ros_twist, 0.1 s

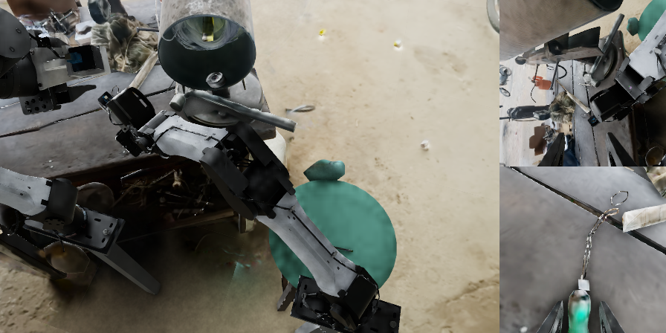R 259 281 16, 35 60 -72, 92 -38 12, 37. L 147 205 365, 73 -22 -65, -68 -37 -63, 40. Camera -151 -154 785, 46 14 -88, 30 -95 0

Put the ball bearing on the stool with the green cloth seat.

right_twist: {linear: {x: -0.056, y: -0.106, z: 0.087}, angular: {x: 0.00, y: 0.00, z: 0.00}}
right_gripper: {position: 0.038}
left_twist: {linear: {x: 0.000, y: 0.000, z: 0.000}, angular: {x: 0.00, y: 0.00, z: 0.00}}
left_gripper: {position: 0.040}
